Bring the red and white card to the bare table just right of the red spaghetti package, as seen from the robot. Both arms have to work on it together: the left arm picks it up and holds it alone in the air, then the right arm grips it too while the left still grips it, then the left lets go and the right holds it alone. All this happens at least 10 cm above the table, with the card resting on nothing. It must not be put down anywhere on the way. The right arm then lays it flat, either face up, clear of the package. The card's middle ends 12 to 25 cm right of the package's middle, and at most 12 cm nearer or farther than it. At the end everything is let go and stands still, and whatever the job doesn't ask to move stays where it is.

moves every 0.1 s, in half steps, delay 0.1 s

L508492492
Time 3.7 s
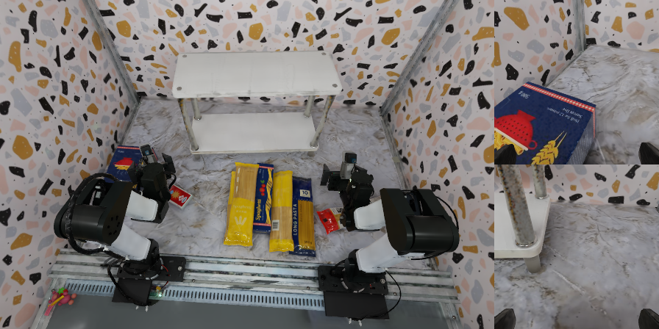C556 R582689378505530595600496496095 L414683383457522587590509542095

L516484487499498497500
L524482479494494493500
L521486474492488488500
L516500472485482485500
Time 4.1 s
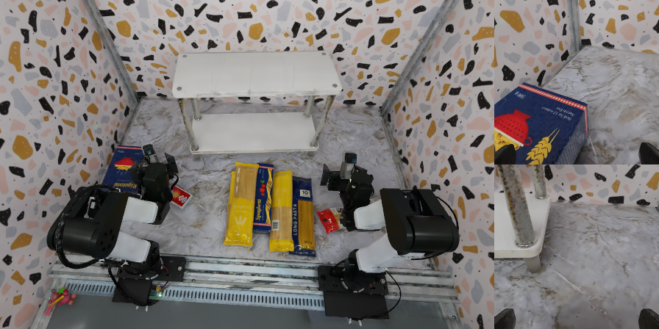C556 R582689378505530595600496496095 L418681381459523588591508541095

L513510473481478483500
L513516469478476485500
L512518466478474485500
L510518461478472485500
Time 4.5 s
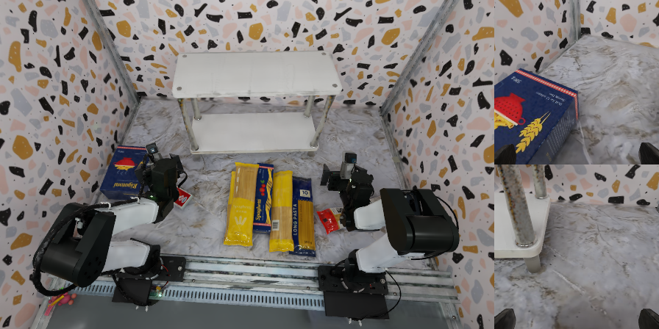C556 R582689378505530595600496496095 L423680378457533584589503545095

L508516460481472483500
L509514458481472483500
L508514456481470483500
L510514454481470483500
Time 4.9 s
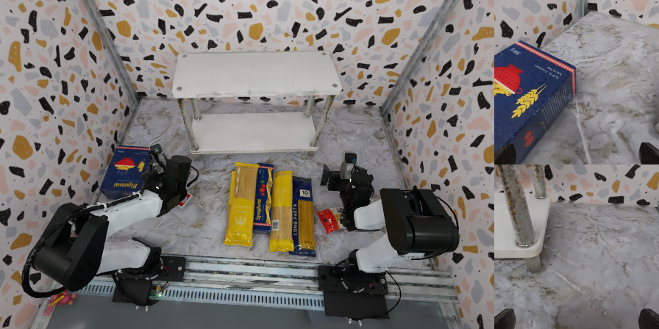C556 R582689378505530595600496496095 L428683374454546576586500552095

L512518451478468485500
L514526445475466483500
L516526440473464480500
L518528434471462477500
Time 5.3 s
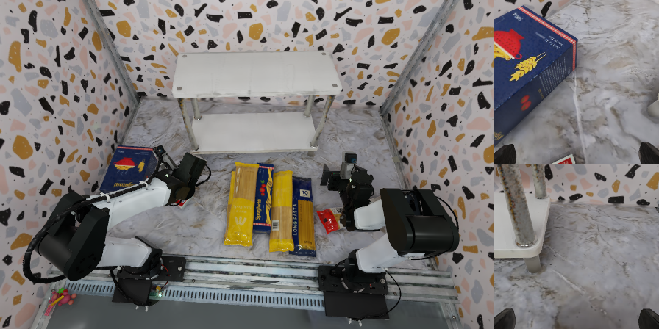C556 R582689378505530595600496496095 L434685370452558566579496561095

L523534429468462474500
L523536427466464473500
L521534433467466476500
L516528440471470482500
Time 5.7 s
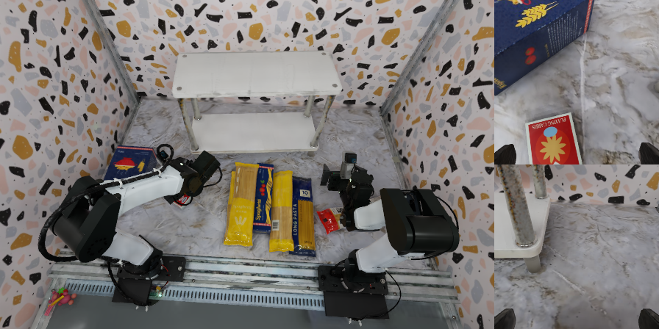C556 R582689378505530595600496496095 L440690363453573550568494573095

L506518453479478489500
L503516460482484492500
L501514466483486493500
L502512473485488494500
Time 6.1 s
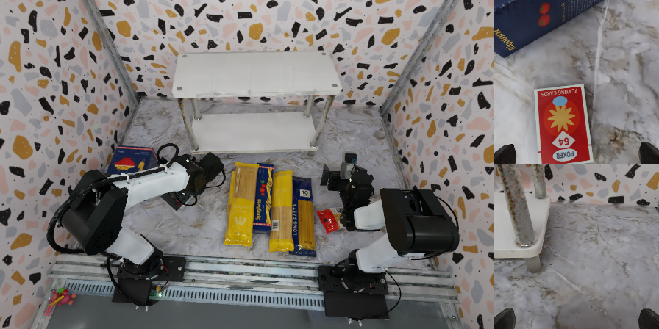C556 R582689378505530595600496496095 L443694357456581538560495580095

L504512476486490497500
L503510477486490497500
L503510477486490497500
L502508479486490497500
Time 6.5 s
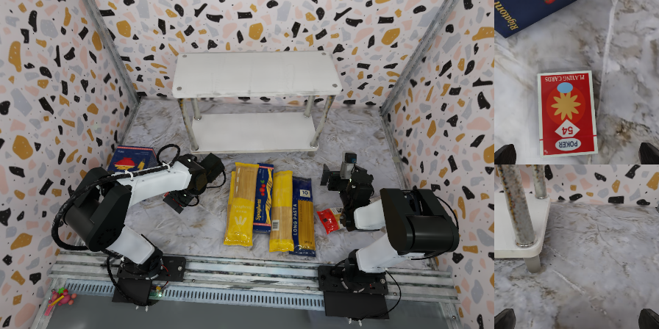C556 R582689378505530595600496496095 L444697355459585532556496583095

L499504480489492500500
L496500483490494503500
L493496486493496506500
L492494488493498506500
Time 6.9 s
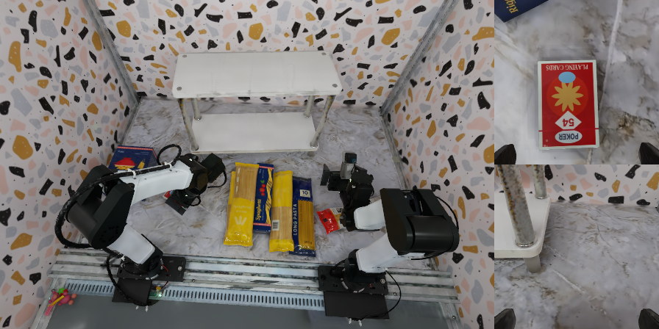C556 R582689378505530595600496496095 L446698354461587529553496584095

L489494489493498506500
L489494489493498506500
L491494490495498507500
L492498492496500505500
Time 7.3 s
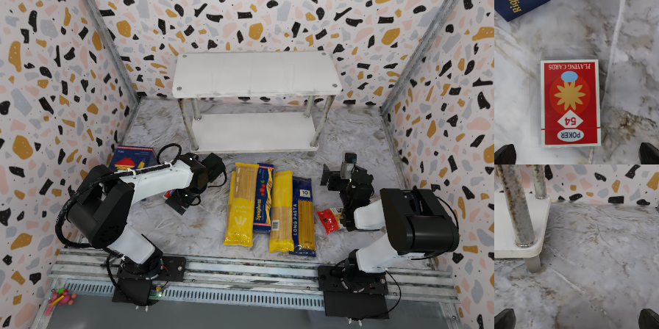C556 R582689378505530595600496496095 L445698353460588527553498585095

L493498495
L496498498
hold
hold
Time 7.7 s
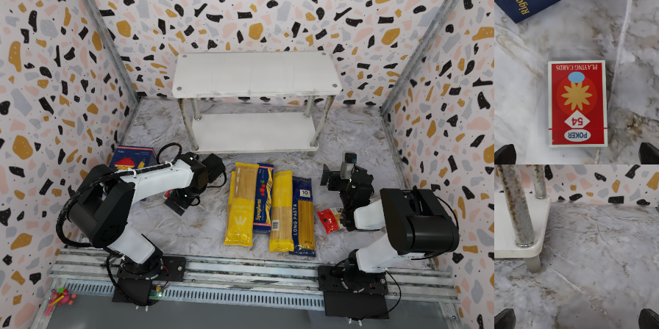C556 R582689378505530595600496496095 L445697352459587525552500585095

hold
L493516501
L488528504
L484540502
L488532504
L491530507
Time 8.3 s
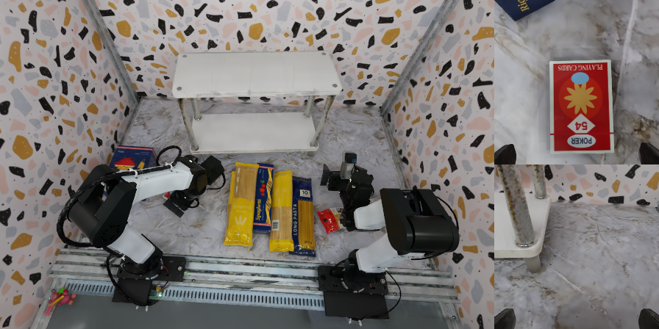C556 R582689378505530595600496496095 L443700352459587525553501585095

L494526510
L492528510
L492528510
L492528510
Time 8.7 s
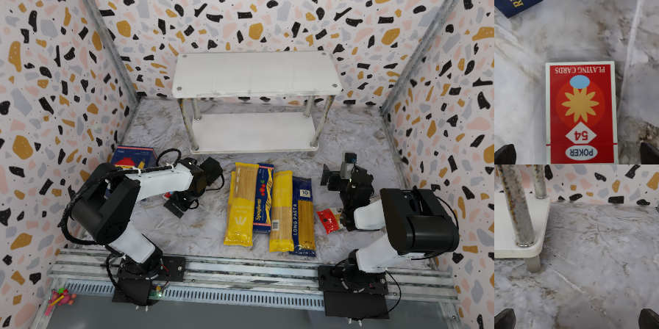C556 R582689378505530595600496496095 L443703353459588525553500585095

L492528510
L491526507
L493520506
L494514504
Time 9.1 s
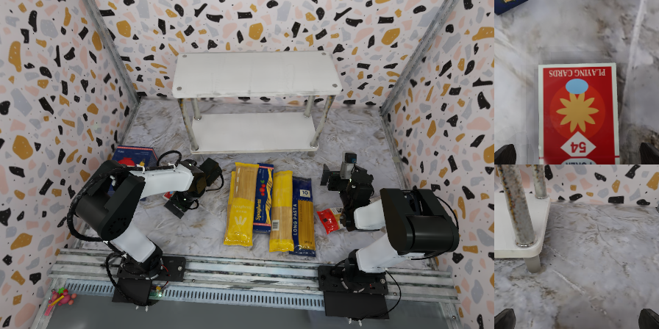C556 R582689378505530595600496496095 L442706354459588525553500585095

L495510502
L493510501
L492510499
L492508499
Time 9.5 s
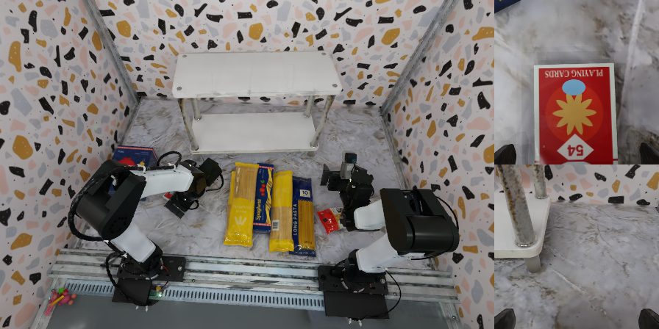C556 R582689378505530595600496496095 L442707354459588526553499585095

L496504500
hold
hold
L497498501501500503460
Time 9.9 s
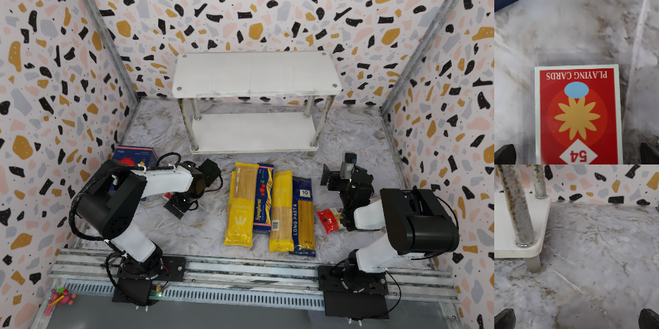C556 R582689378505530595600496496095 L442708354459588526553500585095

L498498499501500503460
L498498499501500503460
L498500499499500502460
L498500499499500502460
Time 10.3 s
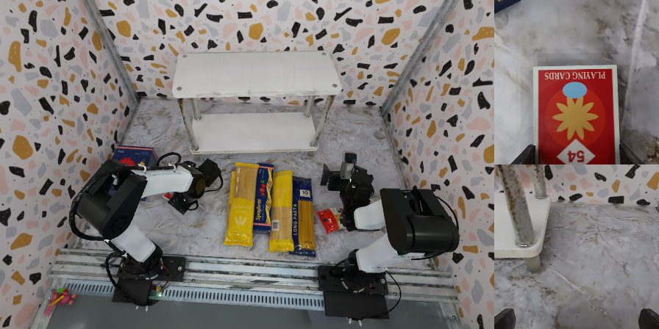C556 R582689378505530595600496496095 L442708354459587526553500585059

L499500497500500500460
L500498500
L499500497
L498500499
L501500498
R498492499498498504500 L507484499
R494482498498498506500 L515468500502502496490
R488474497495496511500 L522460500505506489490
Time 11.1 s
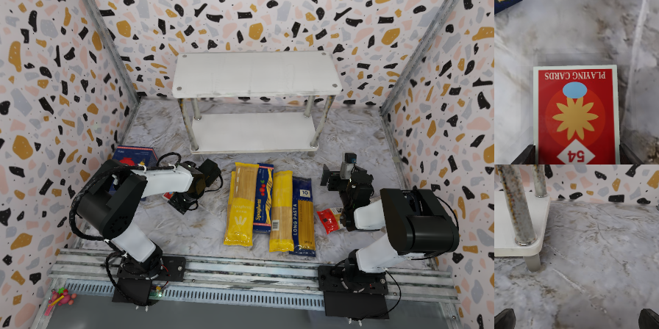C556 R582689377504531595600496497095 L441708354459587526554500584059

R482468501498494516500 L528454505508510480490
R478468502493492521500 L537450509514514467490
R473466502489492526500 L543452505514520460490
R461454499486488533500 L551456502514524456490
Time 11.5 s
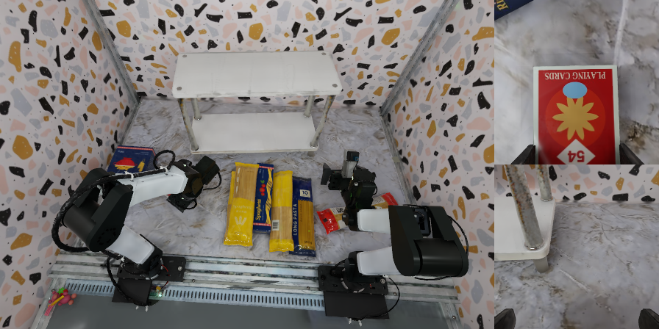C556 R580685376501533594600502498095 L444702354466588532557492582059

R454446496484486539500 L559458503513528451490
R443448492479484545500 L566456508515528448490
R435454484476482548500 L569452511516530446490
R430458480472482551500 L575448512518532445490
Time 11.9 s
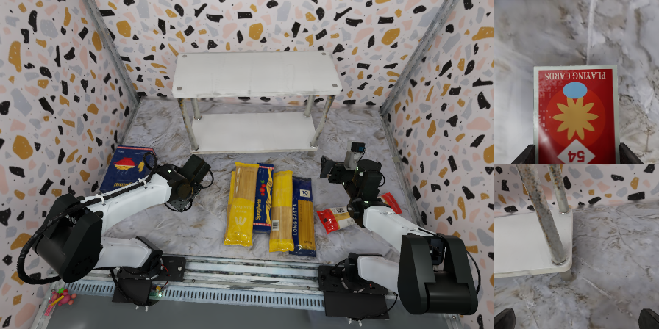C556 R575675376490536593598519503095 L449696353487591540562476575059

R429456477472480553500 L579444513519532443490
R431452478472480553500 L583440513522534442490
R431446478473482554500 L586434516523534440490
R429442477476482553500 L588430517524534441490
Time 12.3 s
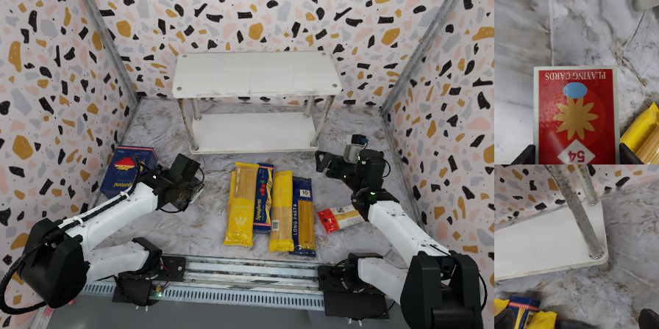C556 R566668374474542587591542507095 L456691353512588546562457566059

R427438477478480554500 L590424518527534440490
R429434477478480554500 L593418517528536438490
R429430477478480554500 L595410517530536437490
R425430478480480554500 L596402518533536436490
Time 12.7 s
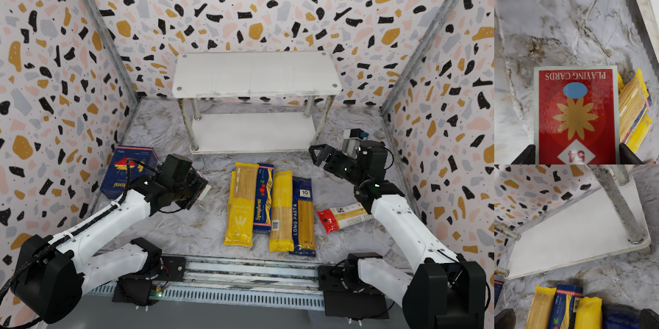C556 R557661372457543579577564507095 L464686353536580548557440556059

R421436476481480553500 L597396516535536436490
R417446475481482553500 L597390516536536435490
R417448477481482553500 L595384515536536433490
R416454478482482553500 L594378513537536431490
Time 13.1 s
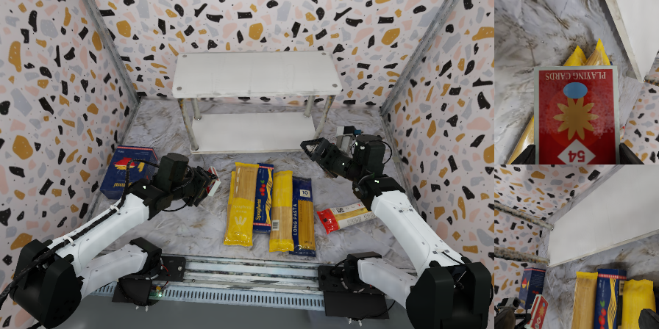C556 R546655368441539570559581504095 L474679354558566548548425545059

R416456483484484554500 L592374512537536431490
R414462482486484555500 L593372510536536433490
R415474480484484554500 L590368507536536433490
R419476482485486552500 L584368502537534435490
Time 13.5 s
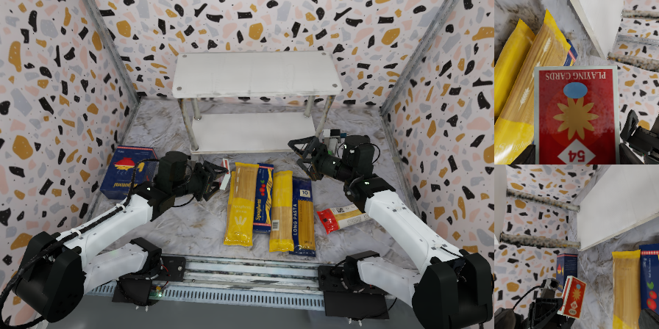C556 R533653365427530561537593498095 L484672357576546546532412535059

R428470486488488549500 L576372494536534439490
R441462491493490543500 L565378490535530445490
R453460494498492536500 L555384488532526455490
R461462495500494530500 L547390487531522461490
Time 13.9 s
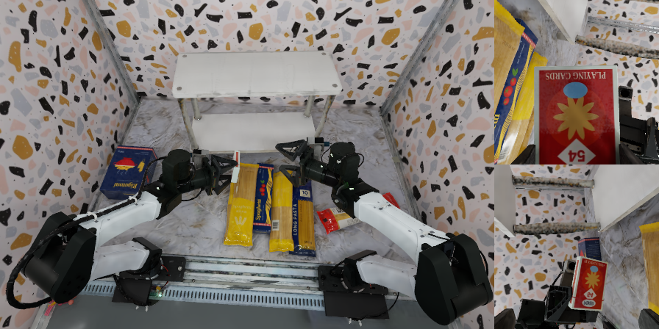C556 R523654362419522555520597490095 L492666358586529542518406528059

R468468493501494524500 L540398486528520468490
R474472494502496520500 L536404487527518472490
R477474497502496516500 L533408488526518474490
R480478496502496516500 L532404490526518474490
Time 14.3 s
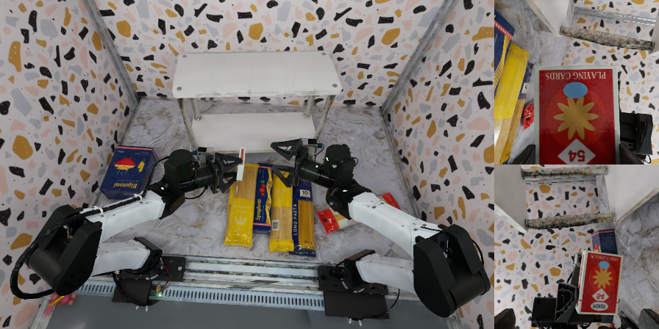C556 R518651361416514552508599487095 L497662358589520540511404524059

R480482496503498514500 L532404491526518474490
R482482497503498514500 L532400490527518472490
R486484497502498512500 L529404488526516474490
R493482501503500508500 L525408487525516476490
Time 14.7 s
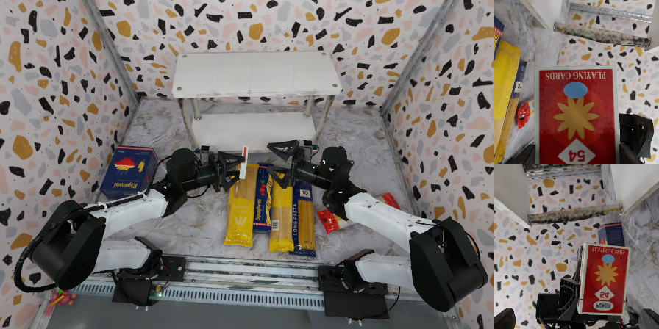C556 R515651360414510550503599486095 L499660358591518539509403523059

R497484501504502506500 L520412489524514478490
R497486501505500504500 L517414490525514480490
R497486501505500504500 L518416488525514480490
R497488501506500502500 L518418488524514479490
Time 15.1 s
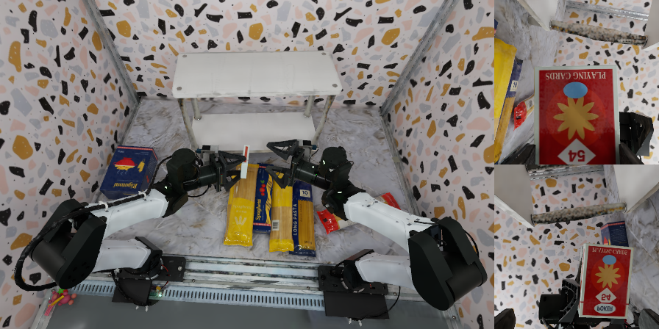C556 R514650360414508550501599485095 L499659358591516538507403523059

R497490501 L515426489523512481490
R497494501 L508444490517508485490
R499496502 L503464493513506490490
L502478496509502495490
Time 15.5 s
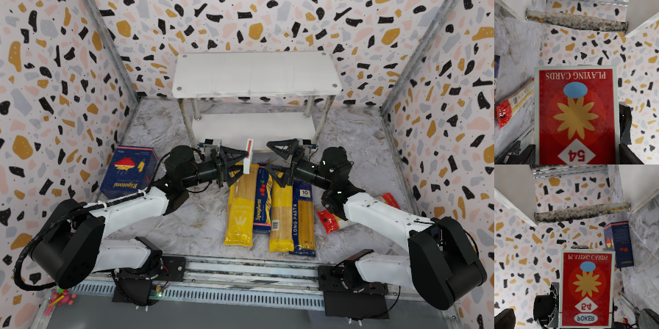C556 R514649360413507549500599487095 L502651357594507534502401515059

L499486497
L497492501
L497496501
hold
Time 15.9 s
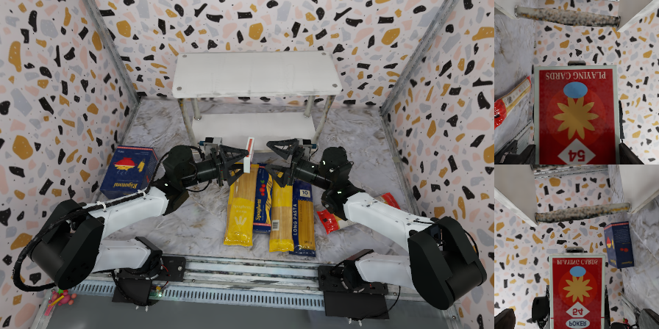C556 R514649360413507550500599487095 L502649357594504533500401512059

hold
hold
R479498509
R463500517502500501500
R452496521
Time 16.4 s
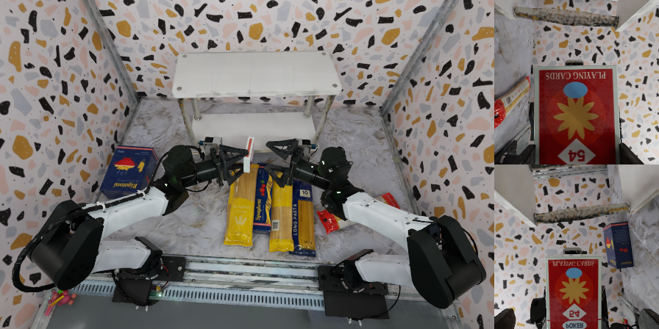C556 R514650360414507550500599487095 L502649357594504533500401512059

R470484520505500504500
R476474521508502506500
R479472519508502506500
R475478518507500505500
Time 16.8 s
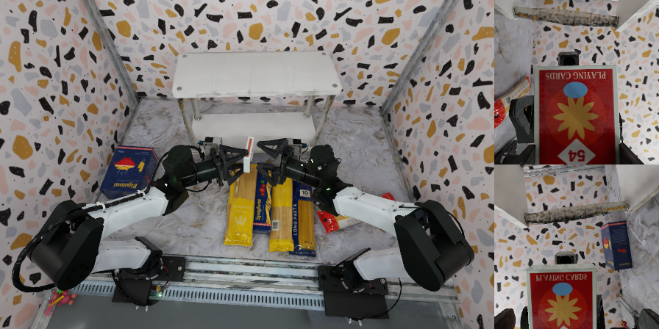C556 R507652363413508549502599486095 L502649357594504533500401512059

R479480515
R481482514
R482482512
R482482512
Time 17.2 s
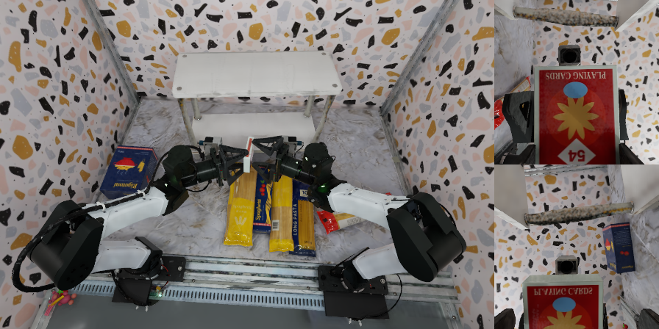C556 R504652365413508549501599487095 L502649357594504533500401512059

R482482512
R487482510
R491482507
R496484505
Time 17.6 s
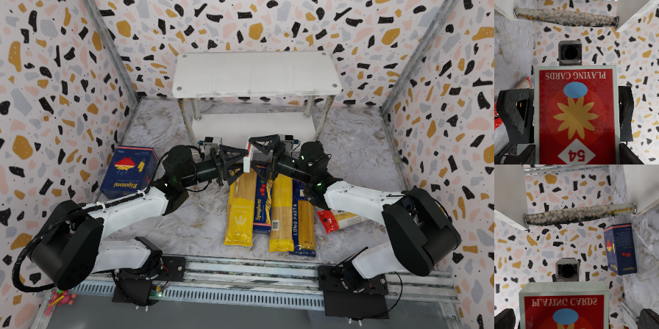C556 R502652366413507549501599487095 L502649357594504534500401512059

R497484503
R497484503
R497486503
R497486503
R497492501
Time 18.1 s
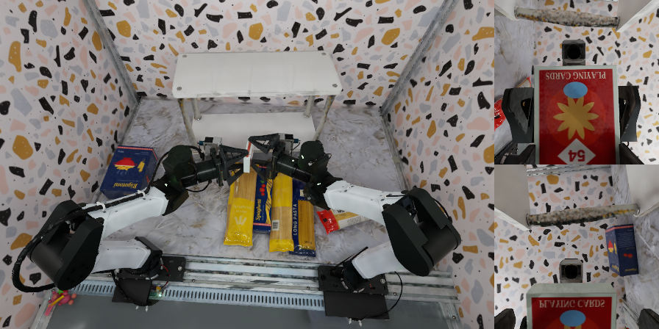C556 R502650366413506549501599488095 L502649357594504534500401512059

hold
hold
hold
hold
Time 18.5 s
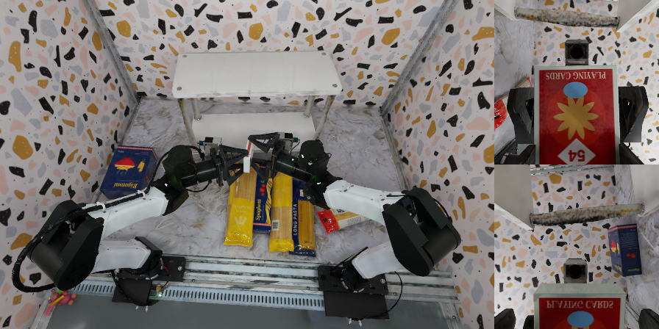C556 R501650367413505549500599489095 L502649357594504534500401512059

R500502500498500499460
R500500500498500499460
R500500500498500499460
R500500500500500500460
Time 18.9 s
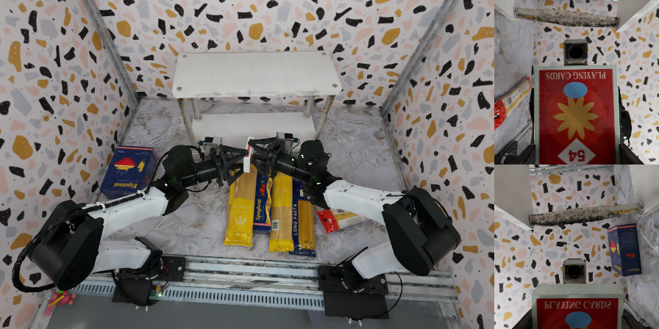C556 R501650367413506549500599488059 L502649357594504534500401512059

R500500500500500500460
R500500500500500500460
hold
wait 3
L500500500498500499536
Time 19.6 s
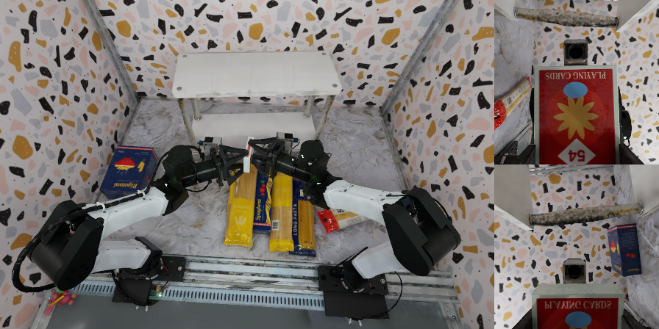C556 R501650367413506549500599488059 L502649357594504534500401512059

L500500500498500499536
L500500500498500499531
hold
hold
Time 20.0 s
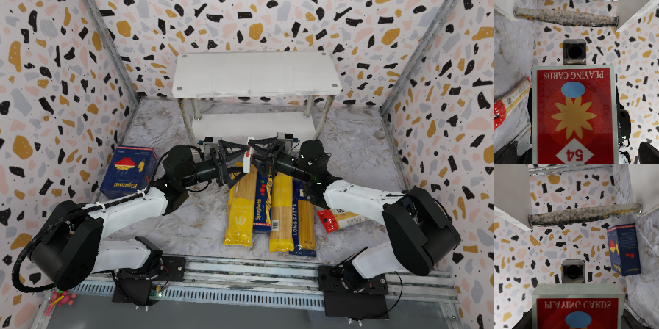C556 R501650367413506549500599488059 L502649357594504534500401512094

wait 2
R510498496 L491502496
R521498491 L480500492
R547506480500500496490 L461502484
R571514469499498491490 L446512478497498503500
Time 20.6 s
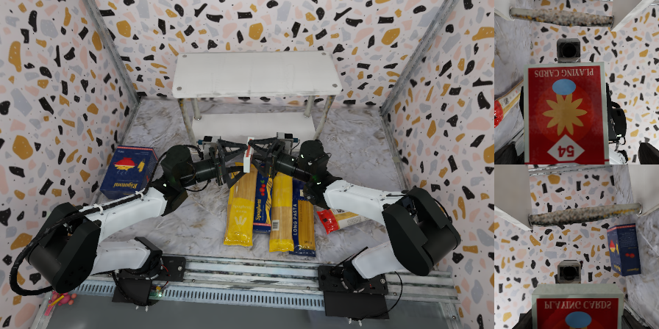C556 R502650366413506549500599488059 L500646357594502534498400510094

R564514470499498491490 L459530479493500506500
R563526468501494483490 L457534474491498507500
R562538461497490475490 L451540471488496508500
R561544458495490474490 L449542472488494508500
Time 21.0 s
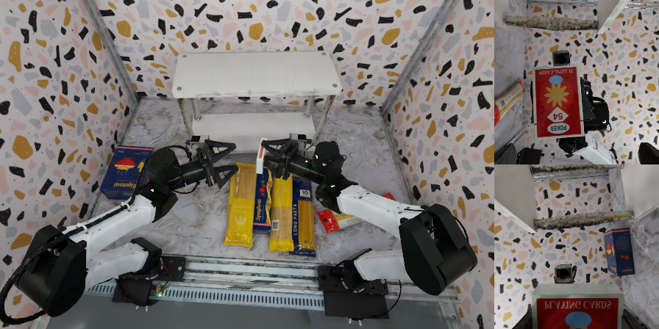C556 R512650365414509551503599489059 L493643354593499538496400507094

R568548455497490471490 L449540472488490508500
R567556448496488468490 L451544473486486507500
R553556455494488474490 L463550478484488508500
R553560450492488471490 L469550485484488508500
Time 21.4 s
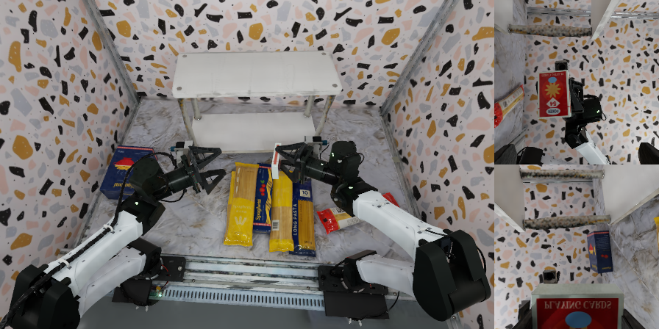C556 R523652361416518551515598489059 L484642349590497544494400504094

R556562447491486470490 L471550492482486508500
R569562444492488466490 L472556499481484509500
R569556442494488467490 L476554501481484509500
R565552438494484467490 L485548505484488508500
